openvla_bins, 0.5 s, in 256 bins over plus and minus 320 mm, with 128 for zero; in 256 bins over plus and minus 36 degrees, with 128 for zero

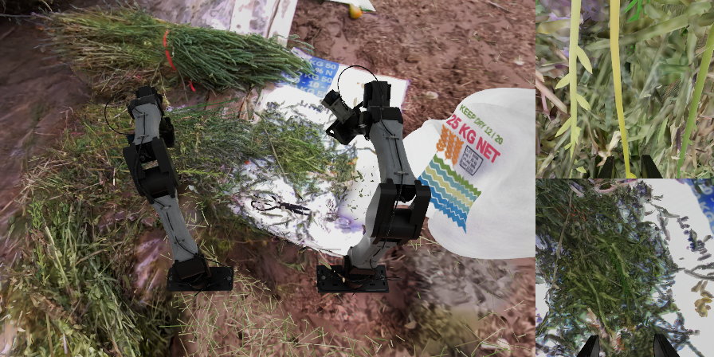R 201 -155 956, -42 -7 90, 69 -67 27, 39. L -351 -126 1107, -3 31 95, -24 -93 29, 20. Camera 976, -2 -48 -88

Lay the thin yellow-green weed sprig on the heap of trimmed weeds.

128 128 128 128 128 128 110 128 128 129 127 129 128 0
